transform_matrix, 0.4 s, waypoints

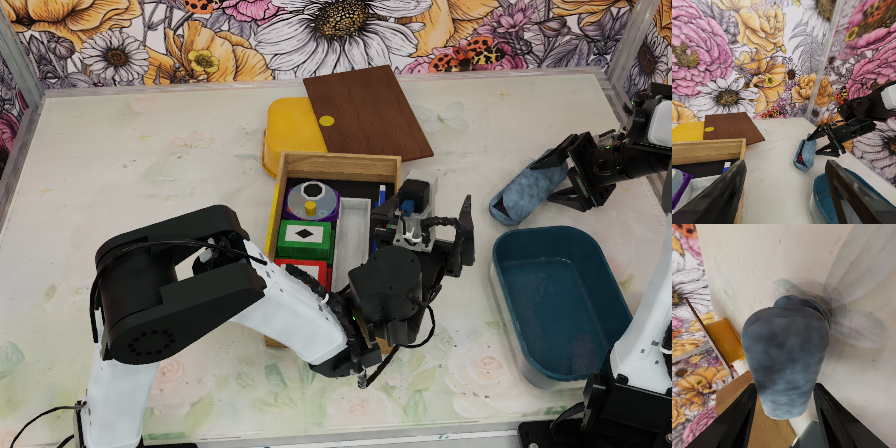R 415 -339 57, 40 56 -72, -54 -49 -68, 58. L 259 -112 211, 91 -40 8, -41 -90 17, 77. Camera -240 47 813, 61 -4 -79, -6 -100 0
right matrix: 0.740 -0.541 0.399 0.415 -0.664 -0.493 0.562 -0.339 -0.107 -0.681 -0.724 0.057; gripper: 0.058
left matrix: -0.003 -0.410 0.912 0.259 0.192 -0.895 -0.402 -0.112 0.981 0.174 0.081 0.211; gripper: 0.077

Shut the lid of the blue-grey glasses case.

right matrix: 0.657 -0.747 0.104 0.404 -0.733 -0.600 0.321 -0.341 -0.178 -0.287 -0.941 0.029; gripper: 0.018
left matrix: -0.003 -0.410 0.912 0.259 0.192 -0.895 -0.402 -0.113 0.981 0.174 0.082 0.211; gripper: 0.078
